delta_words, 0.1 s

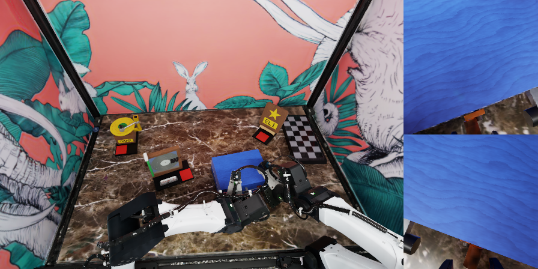R 224 746 340, -31 81 50, 85 0 52, 25. L 105 744 314, 11 70 71, 99 -2 -13, 26. Camera 827, -1 78 63, 100 1 0

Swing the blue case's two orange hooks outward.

R left 3 down 9 away 3 tipright 1 open 1 L right 1 down 13 away 3 tipnear 1 cw 1 tipleft 1 open 1
